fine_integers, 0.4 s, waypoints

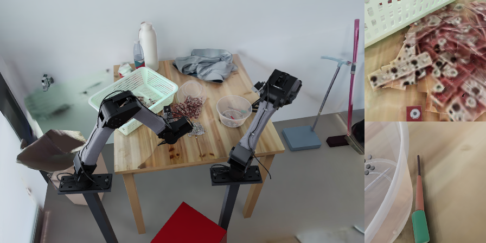R 363 -457 40, 31 74 -60, 79 -55 -26, 31. L 296 -33 13, 85 8 -52, 9 -100 0, 11. Camera -654 -44 1064, 68 -4 -73, -6 -100 0
36316,-45658,3996,-21628,-9600,-8622,3070,29558,-3346,1295,-26978,-1207,-15088,1059

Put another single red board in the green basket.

36321,-45649,4020,-21622,-9607,-8626,3080,27074,-3500,4188,-27095,-1141,-14805,0
